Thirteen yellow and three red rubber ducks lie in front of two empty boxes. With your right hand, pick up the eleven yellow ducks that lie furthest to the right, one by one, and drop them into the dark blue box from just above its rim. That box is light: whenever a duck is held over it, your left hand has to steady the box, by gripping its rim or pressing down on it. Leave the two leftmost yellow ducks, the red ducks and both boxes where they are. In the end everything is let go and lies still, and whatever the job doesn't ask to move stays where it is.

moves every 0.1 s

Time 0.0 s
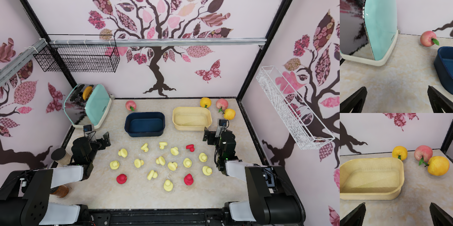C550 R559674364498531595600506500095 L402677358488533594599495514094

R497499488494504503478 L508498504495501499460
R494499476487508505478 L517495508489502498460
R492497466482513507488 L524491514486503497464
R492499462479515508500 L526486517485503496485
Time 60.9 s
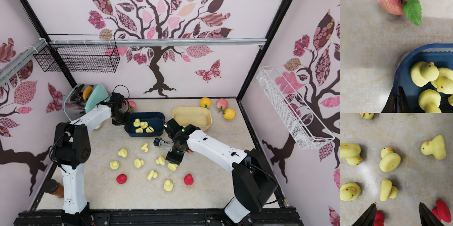C550 R505682325478597507531500595063 L433690386510592537599487505005

R512503485499496499500
R510502487499496500500
R509501488500497500500
R509500489500497500500
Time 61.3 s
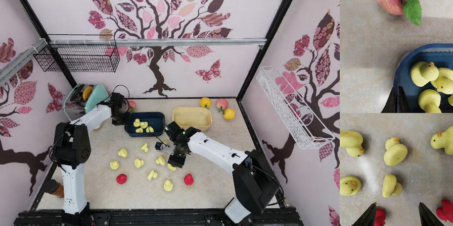C550 R507684322480598505528501596063 L433690386510592537599487505005

R508500489500497500500
R508500490500497501500
R506498492
R505496493
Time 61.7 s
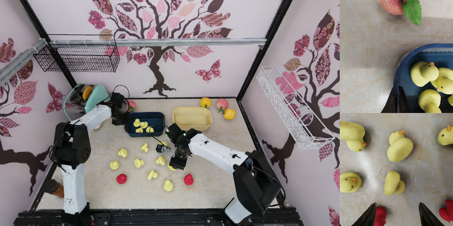C550 R508686321481598503525501597063 L433690386510592537599487505005

R503495495
R503495495
R504495495
R504495495
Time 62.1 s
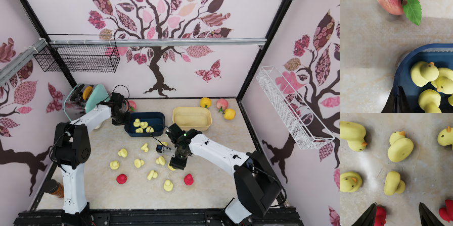C550 R509685320480598504524501597063 L433690386510592537599487505005

R503496495
R502498497
R502500498
R501501499
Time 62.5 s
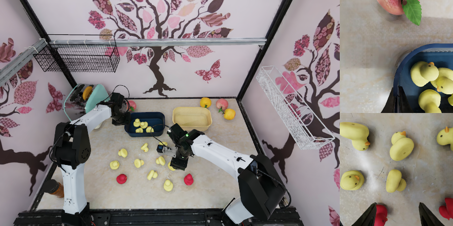C550 R509684320479598504525501597063 L433690386510592537599487505005

hold
R501501499
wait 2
R498511499500496499500
R495521499500492499500
R493528500500492499500
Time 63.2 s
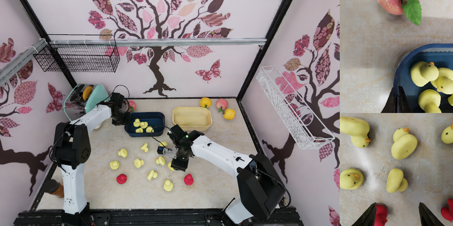C550 R510685319479598504523501597063 L433690386510592537599487505005

R491529503501493500500
R490525505501495501500
R490516505502496501500
R490513504502497502500
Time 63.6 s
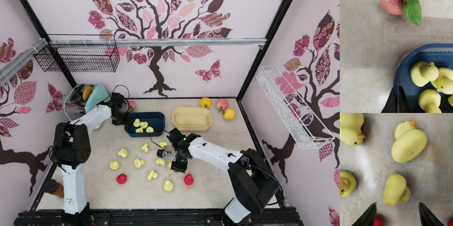C550 R509693320480598502518502598063 L433690386510592537599487505005

R491513503
R493514501
R492514501
R492514501
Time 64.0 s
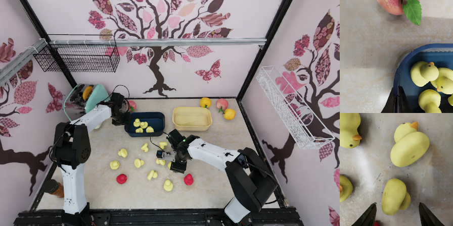C550 R508696320479598503517501598063 L433690386510592537599487505005

R493515501
R494513501
R494510501
R494507501
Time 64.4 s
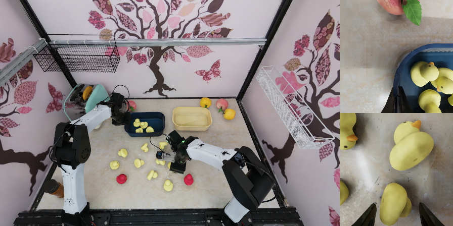C550 R508698320479598503517501599063 L433690386510592537599487505005

R495506500
R495506500
R496506499
R497505499
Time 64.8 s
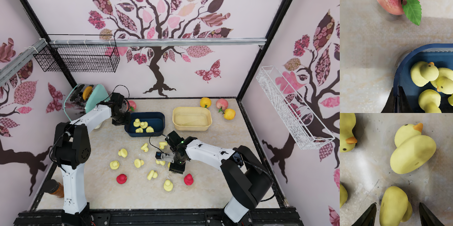C550 R507699320479598503516501599063 L433690386510592537599487505005

R498503500
hold
hold
hold
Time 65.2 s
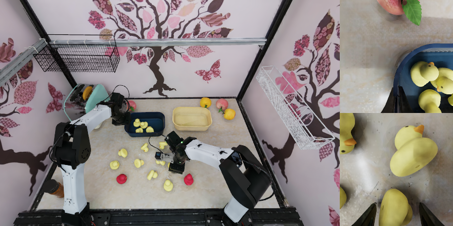C550 R506699320479598503516501599063 L433690386510592537599487505005

hold
R500500499499501499460
R500500499499501499460
R500500500500501499460
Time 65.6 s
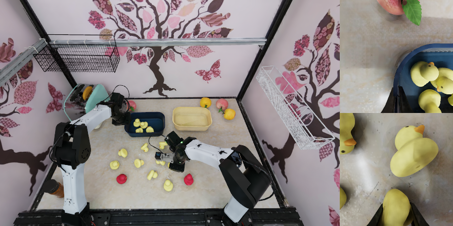C550 R506699320479598503516501599036 L433690386510592537599487505005

R501500500500501500465
R501500500500500500465
R501500500500500500465
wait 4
R500485500
R500471500
R497458506501502501490
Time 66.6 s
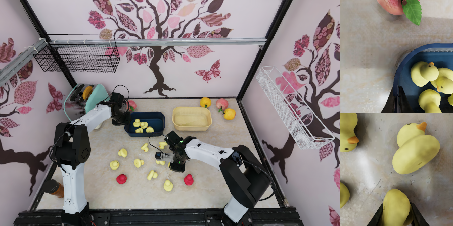C550 R507697320480598501516502599036 L433690386510592537599487505005

R492449514504503504490
R488449522506506506490
R488454526507508507490
R486463531507509508490
